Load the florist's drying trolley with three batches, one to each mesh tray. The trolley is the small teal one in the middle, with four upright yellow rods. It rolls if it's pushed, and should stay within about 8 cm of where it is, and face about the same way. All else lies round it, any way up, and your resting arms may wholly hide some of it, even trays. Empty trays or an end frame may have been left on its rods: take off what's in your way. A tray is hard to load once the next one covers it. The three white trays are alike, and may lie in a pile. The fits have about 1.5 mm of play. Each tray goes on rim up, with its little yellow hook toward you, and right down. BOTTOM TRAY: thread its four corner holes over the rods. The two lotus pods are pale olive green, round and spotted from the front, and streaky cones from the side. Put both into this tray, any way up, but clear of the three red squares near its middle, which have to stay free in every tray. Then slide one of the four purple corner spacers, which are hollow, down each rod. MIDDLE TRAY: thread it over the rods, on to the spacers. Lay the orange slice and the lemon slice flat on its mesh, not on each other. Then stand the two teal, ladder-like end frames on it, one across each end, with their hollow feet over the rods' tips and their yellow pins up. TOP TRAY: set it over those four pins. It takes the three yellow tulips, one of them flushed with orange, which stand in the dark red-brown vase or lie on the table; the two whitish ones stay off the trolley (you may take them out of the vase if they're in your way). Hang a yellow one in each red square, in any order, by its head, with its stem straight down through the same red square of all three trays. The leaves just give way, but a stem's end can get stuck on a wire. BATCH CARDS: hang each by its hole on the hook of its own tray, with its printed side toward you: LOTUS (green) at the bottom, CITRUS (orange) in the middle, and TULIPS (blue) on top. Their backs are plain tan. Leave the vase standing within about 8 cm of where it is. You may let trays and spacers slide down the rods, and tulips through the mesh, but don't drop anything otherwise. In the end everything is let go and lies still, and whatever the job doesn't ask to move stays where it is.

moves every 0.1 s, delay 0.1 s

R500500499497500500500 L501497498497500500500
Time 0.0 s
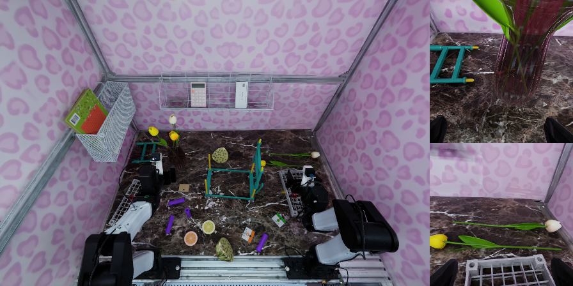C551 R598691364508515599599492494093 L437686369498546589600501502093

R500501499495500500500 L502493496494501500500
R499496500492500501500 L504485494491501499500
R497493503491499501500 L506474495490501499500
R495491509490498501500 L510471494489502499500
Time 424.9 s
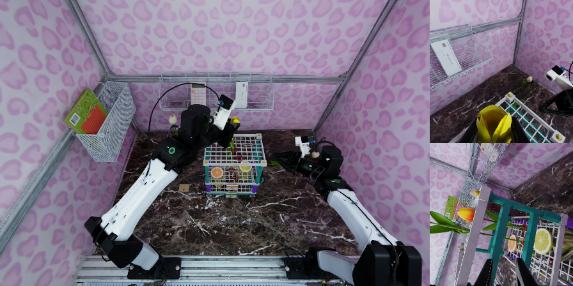C551 R557652360419518556535591522021 L517610364567529568572498430027

L501502500
L501502499
L501504499
L501504500
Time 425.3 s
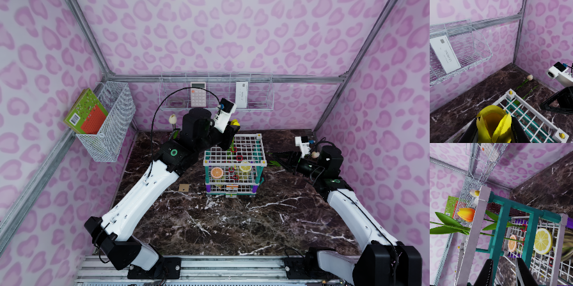C551 R557652360419518556535591522021 L517613364567529568572498430027

L502505500
L502505500501500499500
L501505499
L501504499
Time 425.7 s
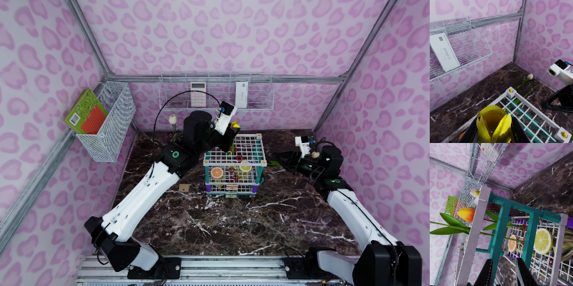C551 R557652360419518556535591522021 L517615365567529568571498430027

L500505499
L501505500
L501505500
L501505500
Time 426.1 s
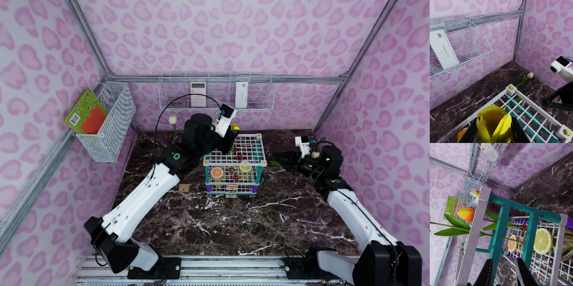C551 R557652360419518556535591522021 L517618364567529568571498430027

L501505499
L500505499
L500504499
L500505500
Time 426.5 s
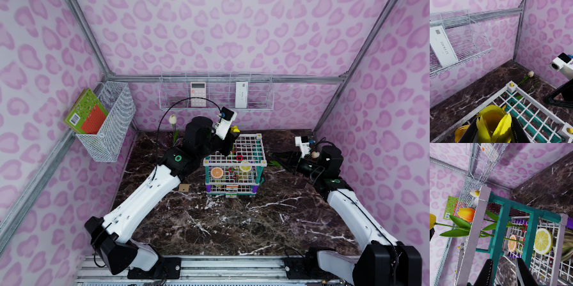C551 R557652360419518556535591522021 L517621364567530568571498430027

L501504500
L501505500
L500505500
L500505499
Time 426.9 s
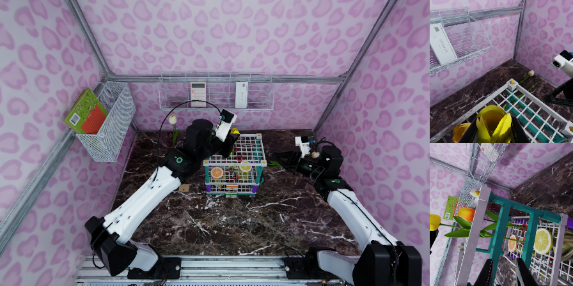C551 R557652360419518556535591522021 L517623365567529568571498430027

L500505499
L500504499
L500504499
L500505499501500500500
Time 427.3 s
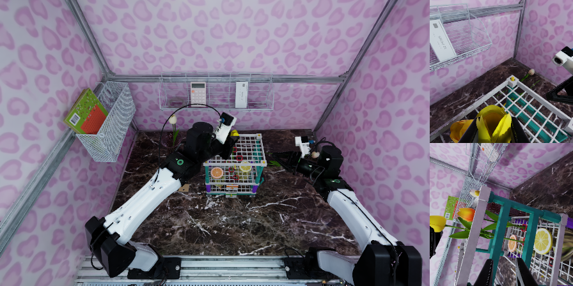C551 R557652360419518556535591522021 L517626364567529568571498430027

L500505499
L500506499
L500508499
L500508499
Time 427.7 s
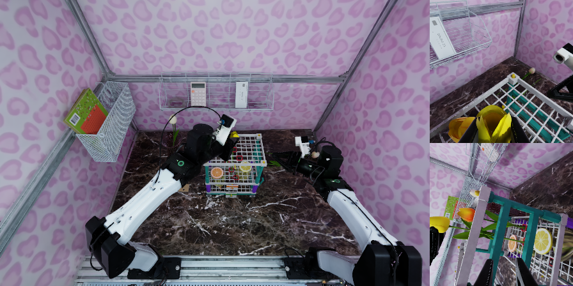C551 R557652360419518556535591522021 L517628364567530568571498430027

L500505499501500500500
hold
L500498499
L500498499
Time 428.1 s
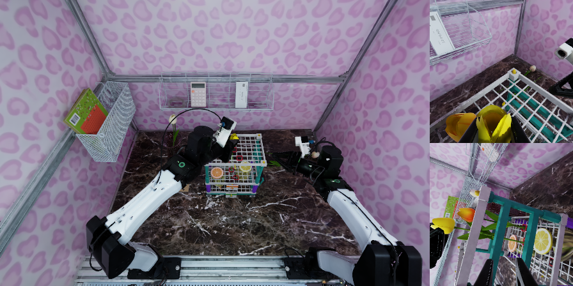C551 R557652360419518556535591522021 L517630364567531568571499430027

L500498499
hold
hold
hold
hold
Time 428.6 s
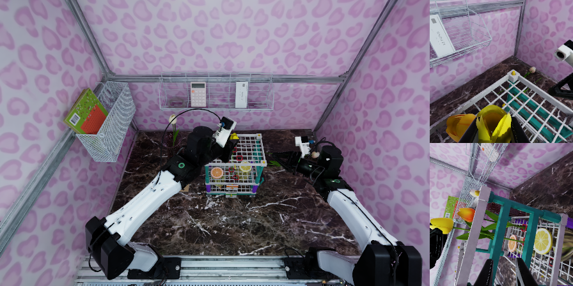C551 R557652360419518556535591522021 L517630364567530568571499430027

hold
L501502500499500499500
L502504501
L502504501
L501502501
L501502501
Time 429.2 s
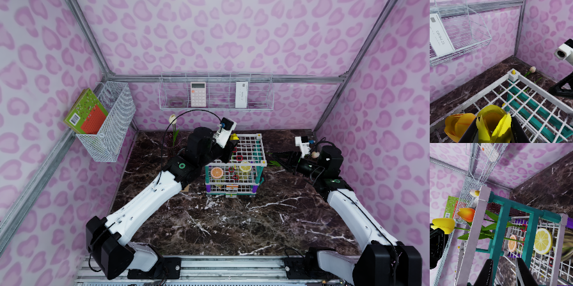C551 R557652360419518556535591522021 L517630364567529568571499430027

L501503501
L501506501
L501508501500500499500
L501509501
